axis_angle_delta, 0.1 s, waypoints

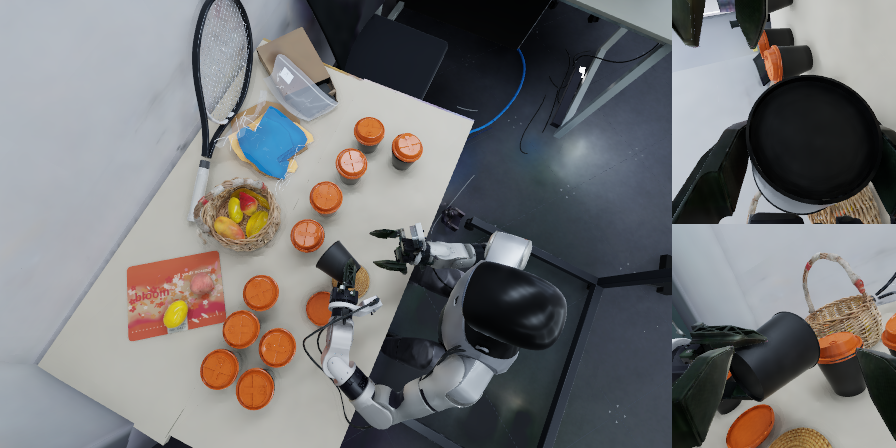R 250 -55 166, 91 34 23, 41 -81 -42, 81. L 292 13 141, 27 -91 -31, 8 34 -94, 64. Camera 277 126 955, 11 -24 -96, -91 -41 0

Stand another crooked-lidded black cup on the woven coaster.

right position: 0.0 0.0 0.0; rotation: 0.93 0.23 0.27 0.5; gripper: 8.2
left position: 0.3 -0.3 0.5; rotation: -0.01 -0.95 -0.31 7.2; gripper: 5.7
